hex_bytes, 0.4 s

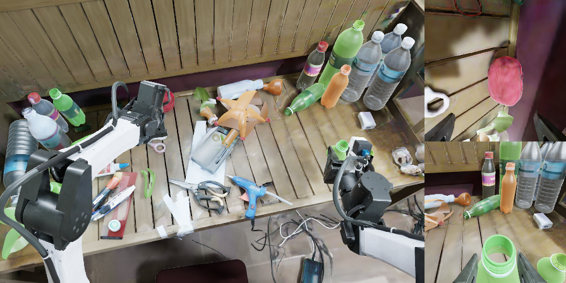R 343 676 355, 7 22 97, 100 -1 -7, 42. L -176 719 510, -8 73 68, -15 -69 71, 87. Camera 797, 0 87 49, 100 0 0

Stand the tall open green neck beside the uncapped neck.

4F98E88FF77C7F08139CD7F77F87F880B8078070C3
